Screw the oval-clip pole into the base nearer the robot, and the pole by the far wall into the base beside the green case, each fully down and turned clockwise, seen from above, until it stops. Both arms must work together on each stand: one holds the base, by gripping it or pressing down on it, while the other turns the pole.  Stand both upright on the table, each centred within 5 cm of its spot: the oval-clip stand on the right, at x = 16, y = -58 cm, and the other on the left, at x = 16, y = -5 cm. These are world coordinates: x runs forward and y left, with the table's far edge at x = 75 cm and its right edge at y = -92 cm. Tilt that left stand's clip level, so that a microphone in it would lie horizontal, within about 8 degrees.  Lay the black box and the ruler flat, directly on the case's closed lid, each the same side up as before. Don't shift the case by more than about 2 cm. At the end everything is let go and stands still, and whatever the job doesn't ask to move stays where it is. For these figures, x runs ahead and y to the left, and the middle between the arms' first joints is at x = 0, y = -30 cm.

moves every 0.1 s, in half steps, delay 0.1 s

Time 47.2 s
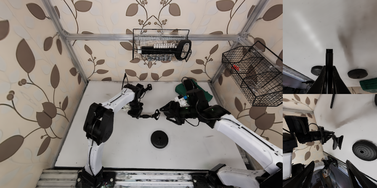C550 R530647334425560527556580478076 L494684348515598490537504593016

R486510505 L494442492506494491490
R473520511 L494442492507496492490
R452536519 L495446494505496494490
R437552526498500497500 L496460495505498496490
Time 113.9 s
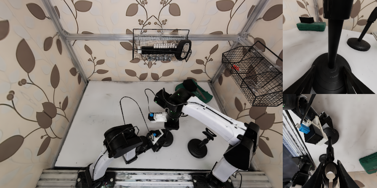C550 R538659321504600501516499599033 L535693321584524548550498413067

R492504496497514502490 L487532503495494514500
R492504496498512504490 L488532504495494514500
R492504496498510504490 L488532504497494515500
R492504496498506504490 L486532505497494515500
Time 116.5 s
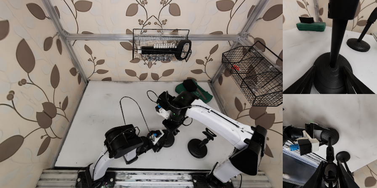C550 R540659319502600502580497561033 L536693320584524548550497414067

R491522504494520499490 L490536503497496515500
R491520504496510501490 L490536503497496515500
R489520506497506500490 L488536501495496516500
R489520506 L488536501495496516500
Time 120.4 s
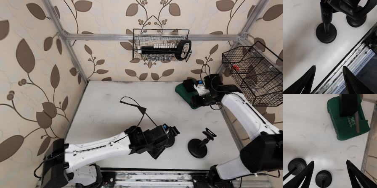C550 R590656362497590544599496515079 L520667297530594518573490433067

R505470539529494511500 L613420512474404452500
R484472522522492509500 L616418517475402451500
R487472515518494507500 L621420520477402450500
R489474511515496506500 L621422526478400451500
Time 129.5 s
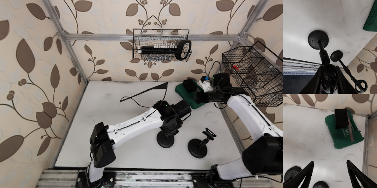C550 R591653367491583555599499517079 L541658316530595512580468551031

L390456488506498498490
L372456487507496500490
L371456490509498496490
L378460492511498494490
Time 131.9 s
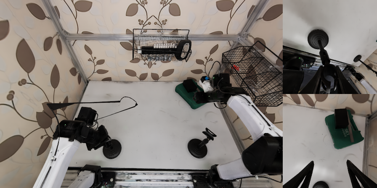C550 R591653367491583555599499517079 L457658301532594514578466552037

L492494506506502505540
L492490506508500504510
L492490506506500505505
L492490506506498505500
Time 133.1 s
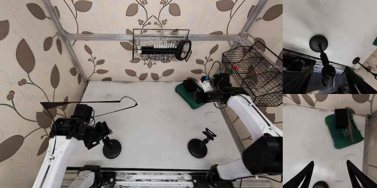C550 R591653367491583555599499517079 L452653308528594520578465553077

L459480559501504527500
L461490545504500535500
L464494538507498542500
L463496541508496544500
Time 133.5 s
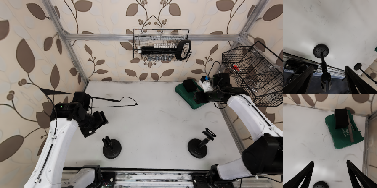C550 R591653367491583555599499517079 L447650317515596522583476551077

L461498548510492546500
L456496551510490546500
L461494548510490543500
L464494542509490538500
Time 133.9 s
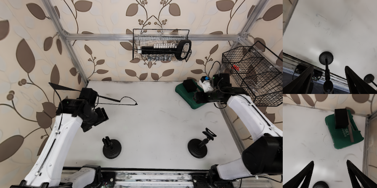C550 R591653367491583555599499517079 L442649324494596526586492551077

L476496528507492525500
L483498518504492515500
L490500510502494509500
L495502506502496506500
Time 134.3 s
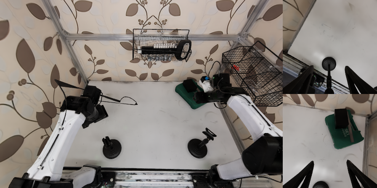C550 R591653367491583555599499517079 L439648327484595528585498553077

L499504506
L501504504
L500506503
L498506501
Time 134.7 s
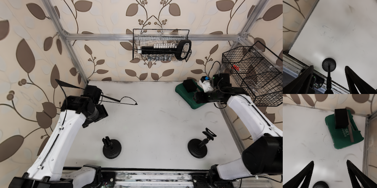C550 R591653367491583555599499517079 L439648327483594529584499554077

L500506500
L500506497
L500504497
L500504497
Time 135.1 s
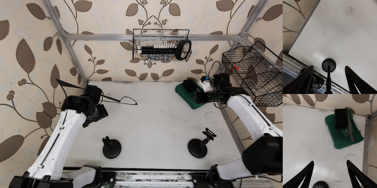C550 R591653367491583555599499517079 L439648328482594529584499554077

L500504497
L500504497
L500504497
hold
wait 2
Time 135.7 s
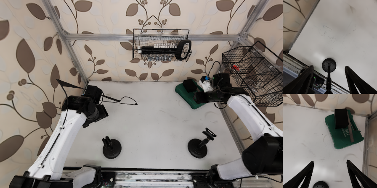C550 R591653367491583555599499517079 L439649327482594529584499554077

hold
hold
hold
hold
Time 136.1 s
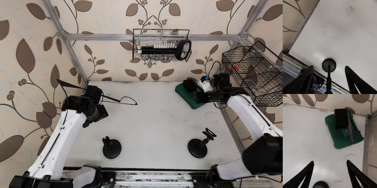C550 R591653367491583555599499517079 L439649327482594529584499554077

hold
hold
hold
hold
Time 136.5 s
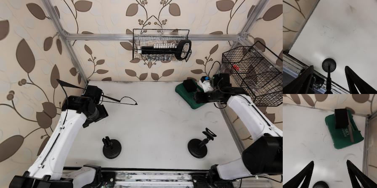C550 R591653367491583555599499517079 L439649327482594529584499554077

hold
hold
hold
hold
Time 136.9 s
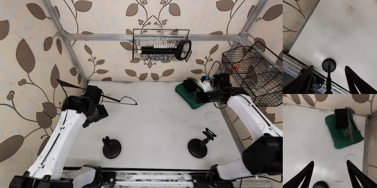C550 R591653367491583555599499517079 L439649327482594529584499554077

done
